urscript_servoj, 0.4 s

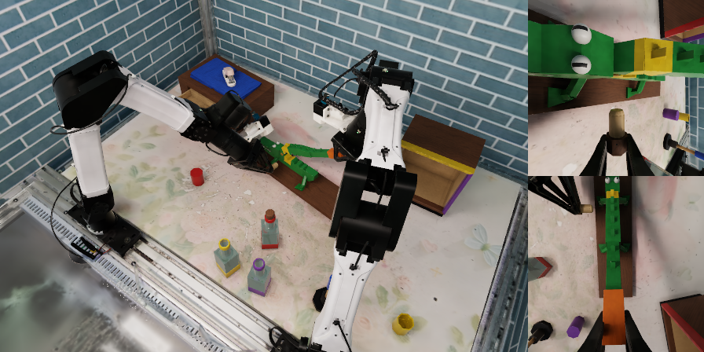R joints 18 120 119 -81 -17 -61, 395 -123 188, 5 32 -95, 99 -16 0, 18. L joints -26 102 52 1 28 -38, 345 47 70, 31 -67 -68, -9 -73 68, 19. Camera -164 -296 817, 51 35 -78, 57 -82 0
servoj([0.3204, 2.0861, 2.0778, -1.4075, -0.2921, -1.0700]) # right
rq_move(206) # right
servoj([-0.4494, 1.7878, 0.9083, 0.0139, 0.4819, -0.6719]) # left
rq_move(203) # left

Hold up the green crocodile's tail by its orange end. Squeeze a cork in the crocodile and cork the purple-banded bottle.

servoj([0.3230, 2.0881, 2.1255, -1.4044, -0.3688, -1.0571]) # right
rq_move(217) # right
servoj([-0.6051, 1.5350, 0.8099, -0.2431, 0.2353, -0.1208]) # left
rq_move(238) # left
